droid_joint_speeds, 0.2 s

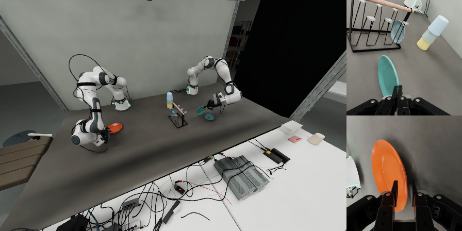R joints -21 49 -3 -90 8 88 -85, 427 -661 26, -68 39 -62, 53 -32 -78, 23. L joints 14 51 -23 -75 -23 86 101, 563 328 154, -59 -57 -57, -81 38 46, 4. Camera 1357 -377 828, -73 30 -62, 39 92 0

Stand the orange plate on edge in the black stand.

[0.00, 0.00, 0.00, 0.01, 0.00, 0.00, 0.00, 0.74, -0.12, 0.36, -0.22, 0.33, -0.04, 0.09, 0.12, 1.00]
